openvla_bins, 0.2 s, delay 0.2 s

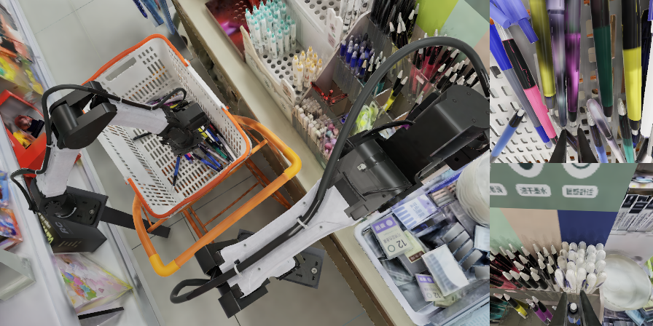R 342 -77 513, 79 -39 46, 56 76 -32, 10. L -177 -52 1161, 13 23 97, 88 -47 -1, 8. Camera 907, -14 -29 -95

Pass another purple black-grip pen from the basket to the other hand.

129 133 142 128 128 128 0 128 128 128 128 128 128 25
